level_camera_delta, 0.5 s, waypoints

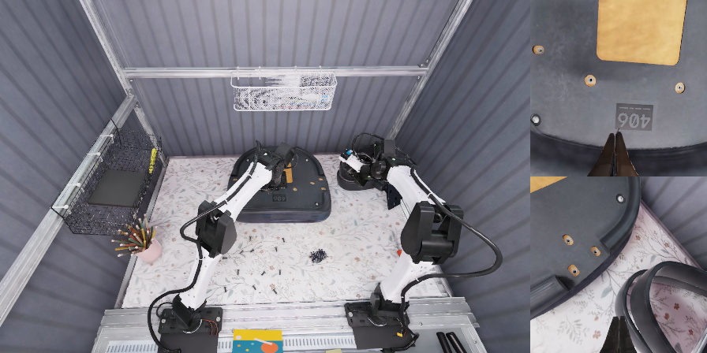R 340 720 613, -33 76 56, 64 -25 72, 0. L 24 725 549, 3 93 37, 100 -5 6, 0. Camera 881, -1 77 64, 100 1 0

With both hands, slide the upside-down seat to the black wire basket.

R482528470491488510500 L492511502500500508500
